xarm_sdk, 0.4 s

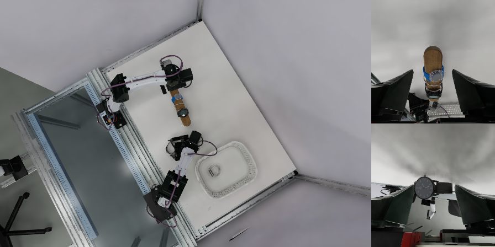R 198 -55 20, -30 29 -91, -37 -91 -17, 85. L 377 229 129, 4 25 -97, 99 -15 0, 83. Camera 246 -106 1397, 7 10 -99, 86 -51 1
right.set_servo_cartesian([197.6, -55.4, 19.7, -169.2, 22.4, -17.7])
right.set_gripper_position(850)
left.set_servo_cartesian([377.1, 229.4, 129.4, -179.9, -14.4, 81.1])
left.set_gripper_position(835)

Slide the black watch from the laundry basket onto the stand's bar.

right.set_servo_cartesian([198.2, -54.5, 19.7, -169.7, 22.5, -19.4])
right.set_gripper_position(606)
left.set_servo_cartesian([377.3, 229.3, 129.4, -179.9, -14.4, 81.1])
left.set_gripper_position(846)
